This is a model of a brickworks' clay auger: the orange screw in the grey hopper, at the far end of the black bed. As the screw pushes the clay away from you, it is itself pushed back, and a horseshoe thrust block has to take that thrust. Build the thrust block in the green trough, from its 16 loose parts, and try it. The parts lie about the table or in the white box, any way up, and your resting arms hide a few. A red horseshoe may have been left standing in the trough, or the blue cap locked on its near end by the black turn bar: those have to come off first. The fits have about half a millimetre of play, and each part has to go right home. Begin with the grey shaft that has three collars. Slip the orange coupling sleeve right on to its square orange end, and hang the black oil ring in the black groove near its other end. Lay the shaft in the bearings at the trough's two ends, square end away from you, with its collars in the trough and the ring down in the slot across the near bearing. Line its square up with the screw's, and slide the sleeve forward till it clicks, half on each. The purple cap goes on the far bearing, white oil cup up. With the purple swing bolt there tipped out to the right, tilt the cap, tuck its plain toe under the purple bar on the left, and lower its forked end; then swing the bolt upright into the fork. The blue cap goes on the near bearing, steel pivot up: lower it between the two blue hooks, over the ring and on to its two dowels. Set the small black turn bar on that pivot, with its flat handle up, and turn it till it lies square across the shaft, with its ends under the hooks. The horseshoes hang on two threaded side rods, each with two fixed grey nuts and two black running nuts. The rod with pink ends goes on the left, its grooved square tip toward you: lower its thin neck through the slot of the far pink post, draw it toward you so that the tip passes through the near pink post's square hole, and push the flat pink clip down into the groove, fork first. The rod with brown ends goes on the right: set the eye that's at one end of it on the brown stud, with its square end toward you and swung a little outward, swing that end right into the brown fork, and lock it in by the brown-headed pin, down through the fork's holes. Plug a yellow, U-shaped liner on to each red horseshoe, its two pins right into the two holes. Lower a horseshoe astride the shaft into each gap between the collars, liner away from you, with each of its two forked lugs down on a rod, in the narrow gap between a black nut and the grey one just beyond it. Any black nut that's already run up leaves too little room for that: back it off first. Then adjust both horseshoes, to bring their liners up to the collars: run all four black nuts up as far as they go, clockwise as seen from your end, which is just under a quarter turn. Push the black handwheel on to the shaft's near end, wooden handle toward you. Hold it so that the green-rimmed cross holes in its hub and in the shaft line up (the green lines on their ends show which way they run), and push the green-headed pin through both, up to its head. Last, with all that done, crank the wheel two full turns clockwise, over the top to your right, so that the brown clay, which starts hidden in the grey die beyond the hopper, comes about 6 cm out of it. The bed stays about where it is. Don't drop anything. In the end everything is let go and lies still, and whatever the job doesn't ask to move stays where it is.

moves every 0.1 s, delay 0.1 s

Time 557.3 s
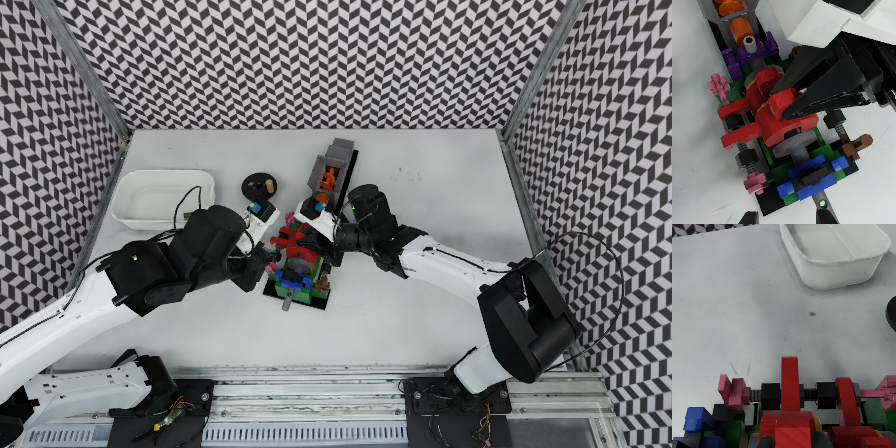C559 R478682353414545523526500597014 L467662336544571555578500437025

R499505501
R499505501
R499504501
R499505501
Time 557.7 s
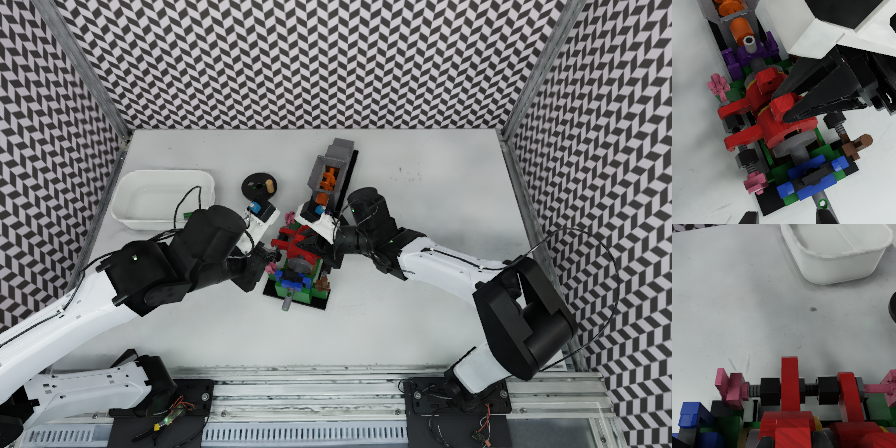C559 R478684353414545523526500597014 L467662336544571555578500437025

R499505501
R500505501
R500503501
hold
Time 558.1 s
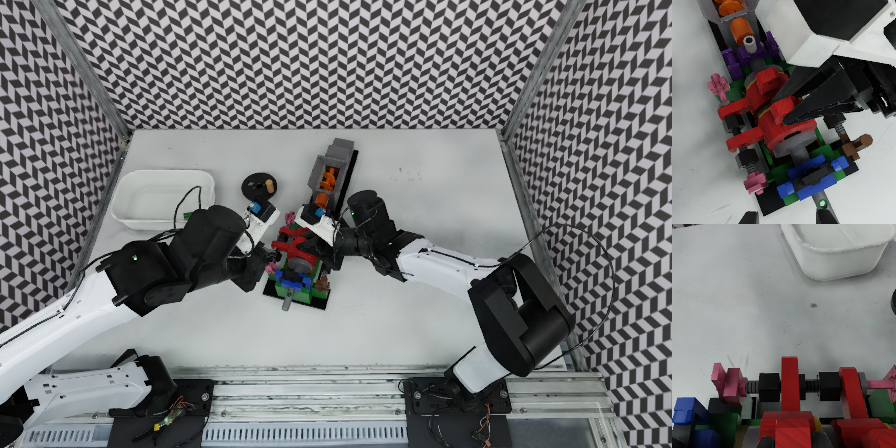C559 R478687353414545523526500597014 L467662336544571555578500437025

hold
hold
hold
hold
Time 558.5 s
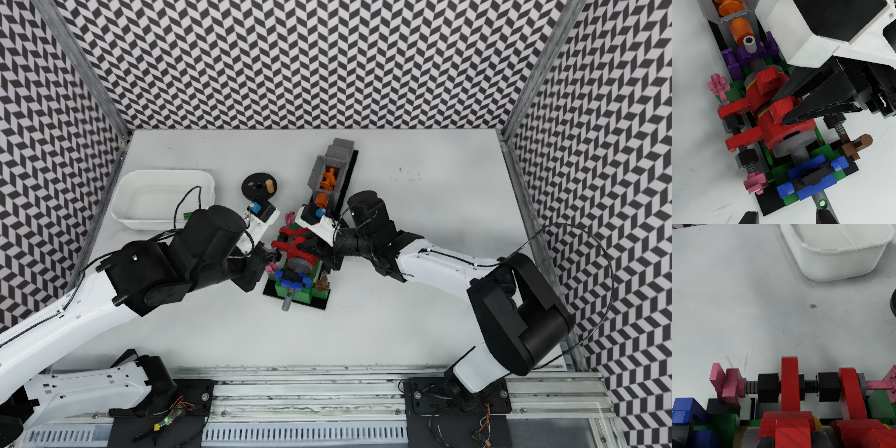C559 R478686353413544523526500597014 L467662336544571555578500437025

hold
R500501499
R500502499
R500503499
R499503499
R499504500
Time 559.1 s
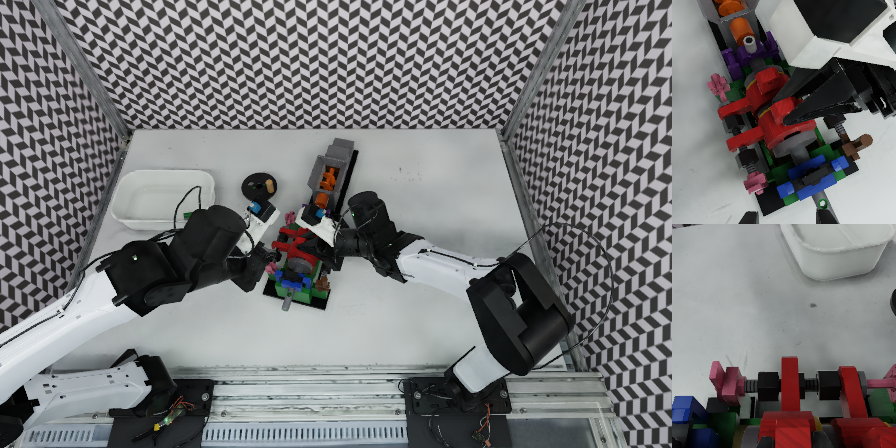C559 R478687353413544523526500597014 L467662336544571555578500437025

R499504500
R499505499
R499505499
R499505500
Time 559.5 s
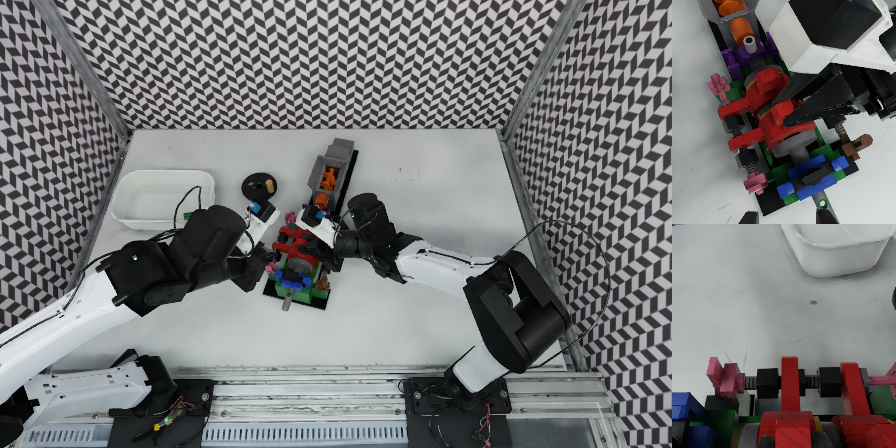C559 R479689353413544523526500597014 L467662336544571555578500437025

R499505500
R499505500
R499504499
R499505500
